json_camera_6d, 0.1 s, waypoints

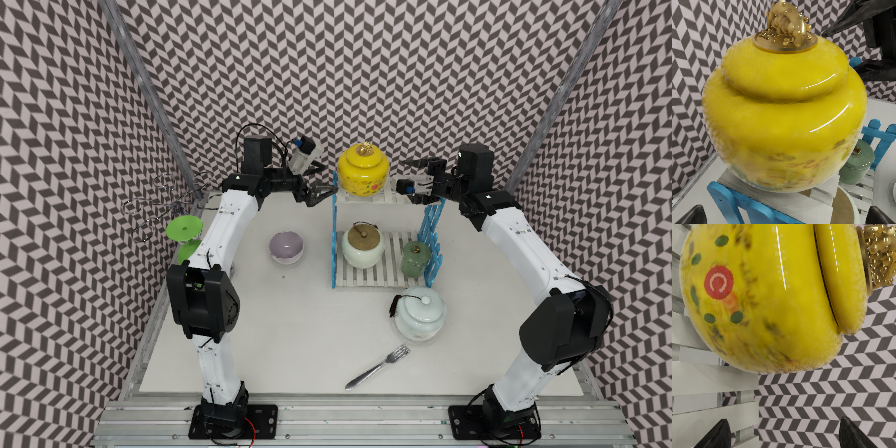R 175 -125 816, -65 -34 69, 4 -91 -41, 61. L -23 -115 817, 90 -9 44, 37 71 -60, 88. Camera 882, 0 -64 -77
{"right": {"position": [0.175, -0.125, 0.816], "rotation": [-0.763, 0.242, -0.599, 0.037, -0.910, -0.414], "gripper": 0.061}, "left": {"position": [-0.023, -0.115, 0.817], "rotation": [0.251, -0.702, -0.667, 0.368, 0.706, -0.605], "gripper": 0.088}}

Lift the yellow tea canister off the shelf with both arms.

{"right": {"position": [0.165, -0.128, 0.834], "rotation": [-0.772, 0.233, -0.592, 0.038, -0.912, -0.407], "gripper": 0.062}, "left": {"position": [-0.010, -0.115, 0.828], "rotation": [0.263, -0.708, -0.655, 0.380, 0.700, -0.605], "gripper": 0.090}}
